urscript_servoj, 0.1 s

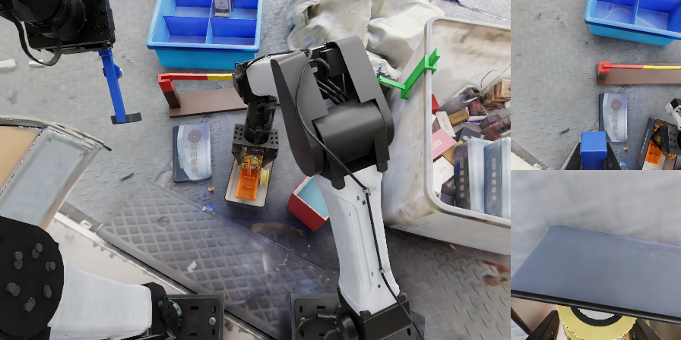R joints 21 139 94 -58 -13 23, 341 12 40, -28 14 -95, -8 -99 -12, 57. L joints 12 97 97 -61 3 4, 410 243 342, 49 5 -87, 12 -99 1, 16. Camera 56 4 659, 39 0 -92, -1 -100 0
servoj([0.3743, 2.4218, 1.6355, -1.0074, -0.2346, 0.4089]) # right
rq_move(102) # right
servoj([0.2053, 1.6958, 1.7004, -1.0625, 0.0554, 0.0654]) # left
rq_move(212) # left

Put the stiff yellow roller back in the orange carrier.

servoj([0.3715, 2.4131, 1.6485, -1.0283, -0.2329, 0.4059]) # right
rq_move(104) # right
rq_move(255) # left
